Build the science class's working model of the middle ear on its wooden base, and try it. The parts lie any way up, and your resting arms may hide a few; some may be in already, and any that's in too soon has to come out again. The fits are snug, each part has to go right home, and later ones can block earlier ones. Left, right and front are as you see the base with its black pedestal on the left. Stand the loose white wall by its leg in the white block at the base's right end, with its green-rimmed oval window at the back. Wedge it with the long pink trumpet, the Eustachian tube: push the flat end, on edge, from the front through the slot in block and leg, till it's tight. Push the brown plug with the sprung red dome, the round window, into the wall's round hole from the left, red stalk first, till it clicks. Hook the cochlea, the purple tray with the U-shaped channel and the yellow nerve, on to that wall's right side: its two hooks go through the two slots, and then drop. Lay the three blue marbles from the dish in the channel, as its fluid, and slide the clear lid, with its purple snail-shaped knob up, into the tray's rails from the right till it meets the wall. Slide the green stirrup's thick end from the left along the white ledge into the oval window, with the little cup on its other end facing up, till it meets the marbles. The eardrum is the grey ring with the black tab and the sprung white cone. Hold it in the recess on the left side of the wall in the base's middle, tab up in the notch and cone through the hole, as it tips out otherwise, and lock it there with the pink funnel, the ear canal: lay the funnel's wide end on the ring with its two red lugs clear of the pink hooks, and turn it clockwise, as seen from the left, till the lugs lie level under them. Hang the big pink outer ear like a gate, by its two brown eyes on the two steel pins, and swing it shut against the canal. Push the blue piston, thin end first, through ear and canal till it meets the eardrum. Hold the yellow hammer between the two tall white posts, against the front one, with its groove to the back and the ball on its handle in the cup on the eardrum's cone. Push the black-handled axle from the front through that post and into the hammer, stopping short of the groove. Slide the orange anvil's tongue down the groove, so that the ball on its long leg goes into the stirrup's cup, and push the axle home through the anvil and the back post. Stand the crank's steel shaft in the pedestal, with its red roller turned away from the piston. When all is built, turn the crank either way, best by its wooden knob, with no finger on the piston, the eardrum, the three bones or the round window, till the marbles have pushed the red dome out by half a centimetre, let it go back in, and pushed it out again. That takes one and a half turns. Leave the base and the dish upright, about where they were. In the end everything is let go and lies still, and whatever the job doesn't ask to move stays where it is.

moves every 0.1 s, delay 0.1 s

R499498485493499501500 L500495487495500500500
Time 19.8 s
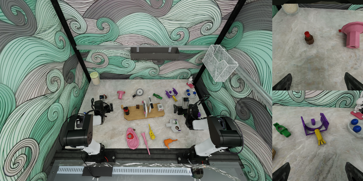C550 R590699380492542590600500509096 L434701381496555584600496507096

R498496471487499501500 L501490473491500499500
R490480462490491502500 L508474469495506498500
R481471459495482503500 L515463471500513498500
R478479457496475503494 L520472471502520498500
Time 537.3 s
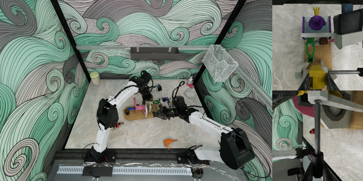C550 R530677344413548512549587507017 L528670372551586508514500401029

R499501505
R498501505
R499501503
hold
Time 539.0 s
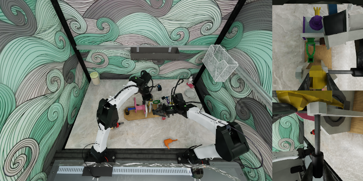C550 R529677348413548508548587504017 L528670372551585508515500401029

R498502510504501499490
R497502510505501499490
R498502510505501498490
R498502510505501498490
R498502511505502498490
R498502511505502498490
R498502510504501498490
R498501510504501499490
R497502507504501499490
R497502504504500499490
R498503501504500498490
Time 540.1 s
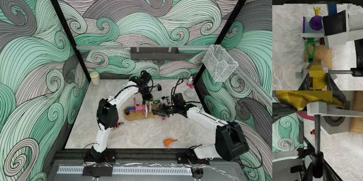C550 R529677348413548508548587504017 L528670372551585508515500401029

R499503499504500498490
R499503497503500498490
R500503495503500498490
R500503492
R501503489502499499490
R501503490
R501503491
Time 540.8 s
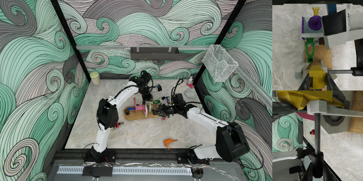C550 R530677347413549509549587505017 L528670372551585507513501401029

R500503491
R500503492
R500503491
R500503491
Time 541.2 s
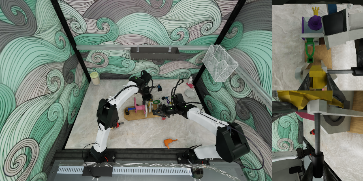C550 R530677347413549509549587506017 L528670372551585507513501401029

R500502493
R500502495
R500502497
R500501497
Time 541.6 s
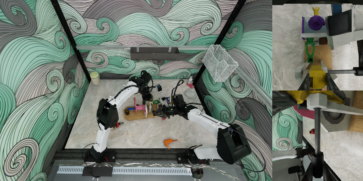C550 R530678346413549509549587507017 L528670372551585507514501401029

R500501497
R499501498
R499501498
R499501498
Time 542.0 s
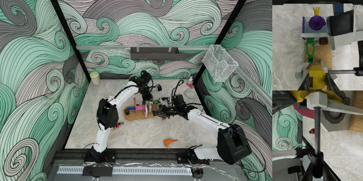C550 R530678346413549509549587507017 L528670372551585508514500401029

R500501498
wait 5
R500501494
R501500490
R502500487
R503499488500501500490
R503497495
R503496500501503500490
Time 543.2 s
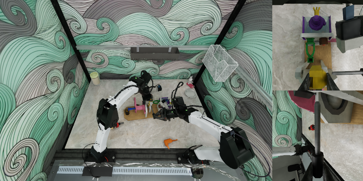C550 R530679340413549507550587508017 L528670372551585508514500401029

R502496504501503500490
R502498509501503500490
R502498512501503500490
R502498515501504500490
R502498517501504500490
R501498516501503500490
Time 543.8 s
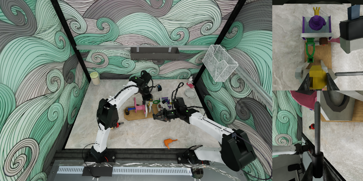C550 R530679339413549506550587507017 L528670372551585508514500401029

R501497515502503500490
R501494515502503500490
R501493515503503501490
R501493515503503501490
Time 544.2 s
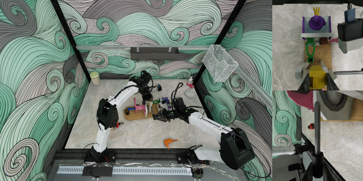C550 R530680339413550506550586506017 L528670372551585508514500401029

R501493515503503501490
R500493513503503501490
R500494510503502500490
R500497506
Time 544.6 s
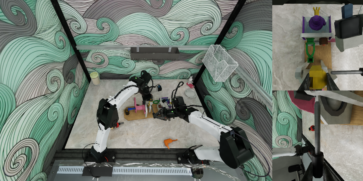C550 R530678342413549508549587507017 L528670372551585508514500401029

R501500504
R501502502
R501502501
hold
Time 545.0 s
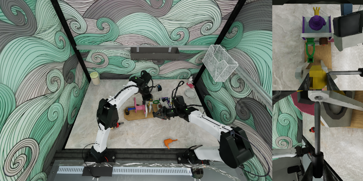C550 R530678343413549509550586508017 L528670372551585508514500401029

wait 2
R500501501
R499501502499501501490
R499500504
R499499506
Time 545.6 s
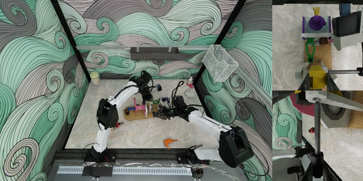C550 R530678344413549510550586507017 L528670372551585508514500401029

R499499507
R498498507
R499499506
R499500503
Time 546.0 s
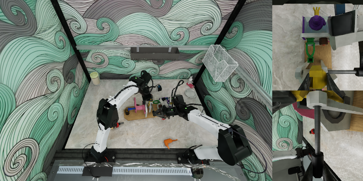C550 R529678346413549510549587507017 L528670372551585508514500401029

hold
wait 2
R500500502
R499500505
R499500507
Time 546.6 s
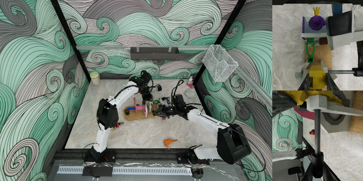C550 R529678347413549510549587506017 L528670372551585508514500401029

R499500508
R499500508
R498501511
R498502511
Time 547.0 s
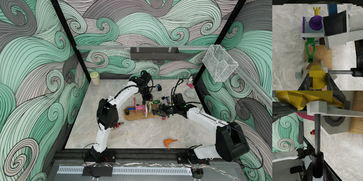C550 R529677348412548508548588504017 L528670372551585508515500401029

R498502510504500498490
R499502510505500498490
R499502510505501498490
R499502510505501498490
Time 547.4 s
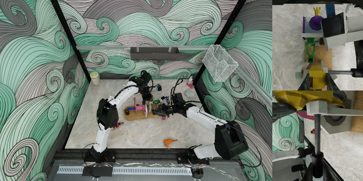C550 R529677348412548506548588503017 L528670372551585508515500401029

R499502510505501498490
R499502510505501498490
R499502510505501498490
R498502510505501499490
R499502510505501499490
R499502510505501499490
R499502510505501498490
R499502510505501498490
R499501507503501499490
R499501504502501500490
R500500501501500500490
R500501501
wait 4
R500501499
R499501497501499499490
R499502496 L500499500
R499502496502499499490 L501499499
R500502495
R501503495503499498490 L501498499
R501503495503499498490 L501498500
R501503495503499498490 L501498500
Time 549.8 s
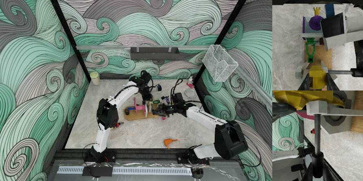C550 R529677348412548506548588504017 L528670372551585508514500401029

R501502495 L501498500
R501502495 L501497500
R501501495 L501498500
R501501495 L501498500
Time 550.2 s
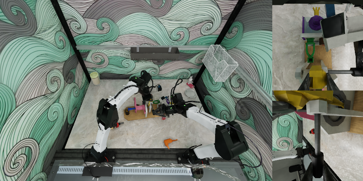C550 R529678347413549507550586507017 L528670372551586507513501401029

R500500496 L501498501
R500500497 L500498501
R500500497 L500498501
R500500497 L500498501
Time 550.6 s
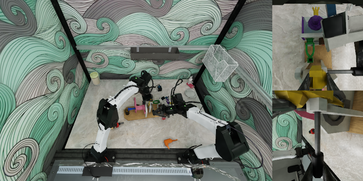C550 R529678347413550507550586507017 L528670372551586508513501401029

R500500497 L500498501
R500500498 L500498501
L500498501
L500498501
L500498501
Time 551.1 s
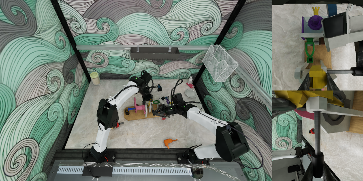C550 R529678347413550507550586508017 L528670372551586507514500401029

hold
L500498501
L500498501
L500498501
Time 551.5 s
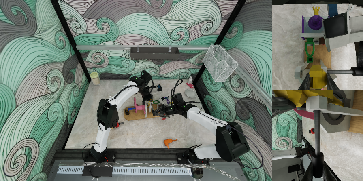C550 R529678347413549507550586507017 L528670372551586507514500401029

L500497501
L501497501
L501497501
L501498501
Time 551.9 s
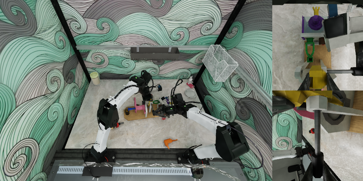C550 R529678347413549507550586507017 L528670372551586507514500401029

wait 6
R500500503
R500500506499501500490
R500500507
R499500509
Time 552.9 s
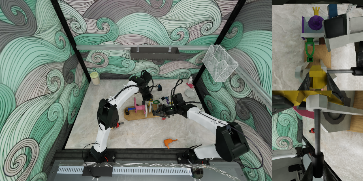C550 R529678346413549506549587507017 L528670372551586507514500401029

R498500511
R497500513
R497500515
R498501512
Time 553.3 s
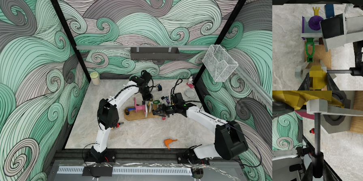C550 R529678348413549506549587506017 L528670372551586507514500401029

R498501510
R499501508
R499501508
R499501508
R499501507
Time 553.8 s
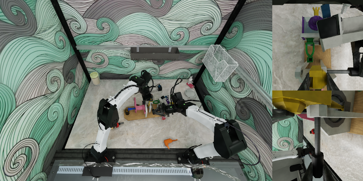C550 R529677349413549506549587505017 L528670372551586507514500401029

R499501506
R499501504
R499501503
R500501503
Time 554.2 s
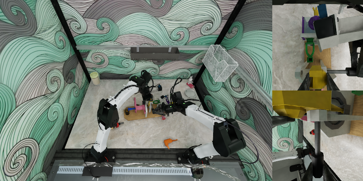C550 R529678350413549506549587505017 L528670372551586507514500401029

R500501503
R500500502
hold
hold
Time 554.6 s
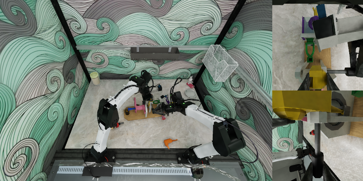C550 R529678350413549506549587506017 L528670372551586507514500401029

hold
R501500501501501499528 L500499500500500499528
R501500501501501499528 L500500500500500499528
R501500501501500500523 L500500500500500499524
hold
L498502498
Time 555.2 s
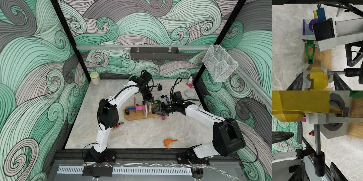C550 R529678351413550507550586506044 L529669372553585507514500401056

L497502498
L497502498
L497502498
L498501498
L499499499
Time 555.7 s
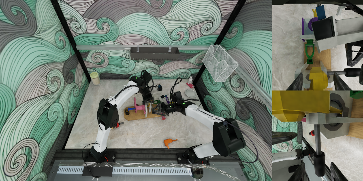C550 R529678351413550507550586506045 L529670372552585507514499401056

L499498499
L499497500
L499497500
L499497499
L499498499
L499498500
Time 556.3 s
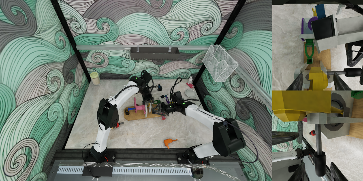C550 R529678351413549507549587507045 L529670372552585507514499401056

L499498500
L499498499
L499498499
R506499497499500499500 L492490499500499501500
R512498494498500498500 L486483498499499501500
R518494493497500498500 L482474498
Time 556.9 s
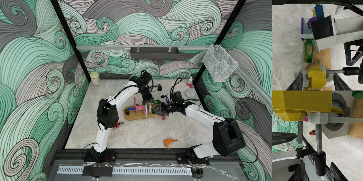C550 R530678350413549506550587507045 L527669371551586506514498401056

R521489493 L480465501
R521481494501500500500 L485472502
R521477495503499501500 L491484499
R518486485505492498500 L490493501506500495500
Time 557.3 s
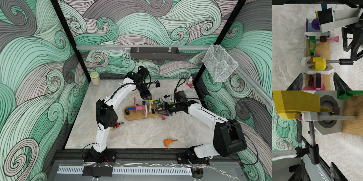C550 R536676350414550507551586505045 L523660372551585508516500401056

R514497476507485495500 L486493506511497489500
R509504472507482493500 L475491502513494485500
R507506474506482493500 L472484504516492482500
R506507478505484493500 L472485503515492482500
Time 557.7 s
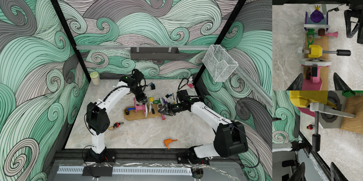C550 R539674346415553500552583521045 L513662367556581516522503403056

R505507483503488494500 L482488505512494485500
R507509484503489493500 L483494503508495487500
R508509486504490491500 L480499499505495488500
R508509487504489490500 L472505492503494489500
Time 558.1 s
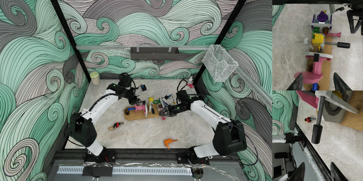C550 R541676342418557494552579532045 L503661364563573526530508405056

R507508489503491491500 L478501494503495490500
R507510488502490491500 L479498493504495490500
R508511487502490491500 L477499492504495489500
R508511486503489490500 L470504488503494489500
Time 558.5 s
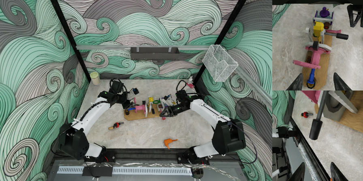C550 R542677341422562491553573543045 L493663359566568532538506408056

R507509487502491491500 L477502492503495490500
R507508487503490491500 L478500492504496489500
R508509487503490490500 L476500492504496489500
R509510486503489490500 L468503488504494488500
